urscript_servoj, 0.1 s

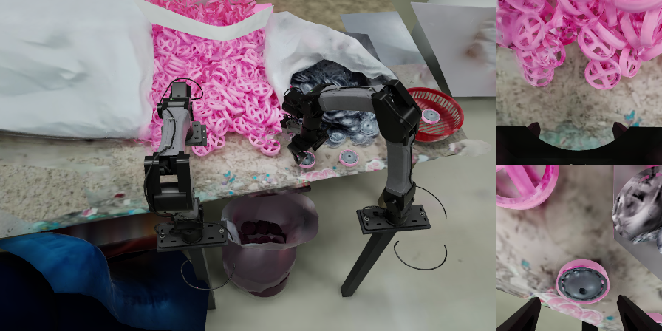R joints 42 108 77 -60 -2 3, 242 -75 41, -6 1 -100, 63 -78 -4, 84. L joints -2 67 55 -59 -3 -2, 249 314 132, 32 5 -95, 2 -100 -4, 84. Camera -520 193 1064, 58 -6 -81, -9 -100 0
servoj([0.7416, 1.8924, 1.3520, -1.0523, -0.0314, 0.0556]) # right
rq_move(23) # right
servoj([-0.0434, 1.1683, 0.9645, -1.0292, -0.0443, -0.0422]) # left
rq_move(22) # left

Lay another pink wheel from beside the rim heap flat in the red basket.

servoj([0.7544, 1.8912, 1.3612, -1.0507, 0.0059, 0.0674]) # right
rq_move(22) # right
servoj([-0.0262, 1.1277, 0.9634, -1.0612, 0.0027, -0.0133]) # left
rq_move(20) # left
